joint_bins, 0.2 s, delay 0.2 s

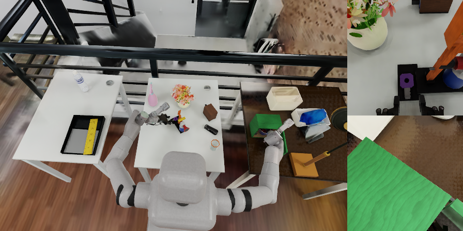R joints 19 44 0 -66 82 36 -38, 518 -625 55, 57 -38 -73, -72 -65 -23, 18. L joints -46 32 47 -64 -25 28 -44, 586 92 52, 40 -66 -64, -85 -52 0, 31. Camera -130 26 1279, 52 3 -85, 5 -100 0

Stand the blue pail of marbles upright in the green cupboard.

128 128 127 128 128 129 127 67 128 128 128 128 128 128 128 108
